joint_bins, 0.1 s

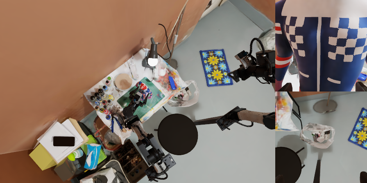R joints -14 76 98 -84 -7 -12, 270 -355 315, 47 1 -88, 0 -100 -1, 94. L joints -1 119 62 57 64 0, 478 149 188, 42 -91 0, -91 -42 0, 75. Camera 283 312 1185, 21 -13 -97, -53 -85 0

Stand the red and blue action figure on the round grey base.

128 128 128 128 128 128 255 128 128 128 127 128 128 190
